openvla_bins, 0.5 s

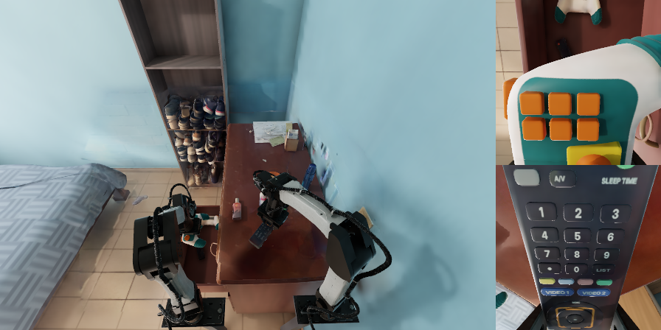R 88 234 757, -7 72 69, 78 46 -41, 50. L -264 305 889, -1 52 86, 100 1 0, 63. Camera 839, 0 -70 -72

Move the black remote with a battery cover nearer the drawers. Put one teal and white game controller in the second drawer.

89 148 137 130 134 142 107 125 152 169 126 125 124 139
